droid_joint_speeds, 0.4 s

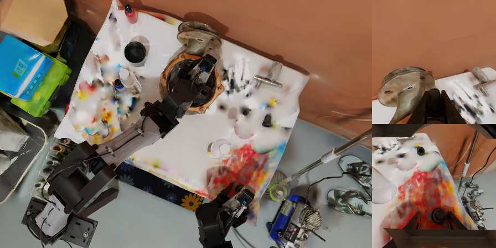R joints 35 82 14 17 40 39, 273 -200 30, 77 -25 -59, -31 -95 0, 49. L joints -26 133 86 32 -12 2, 588 7 121, 94 -23 -25, -26 -96 -9, 23. Camera 314 -15 972, 9 3 -100, 35 -94 1

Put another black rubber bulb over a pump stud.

[0.01, 0.00, 0.01, -0.02, 0.00, 0.02, 0.58, 0.00, 0.00, 0.00, 0.00, 0.00, 0.00, 0.79]
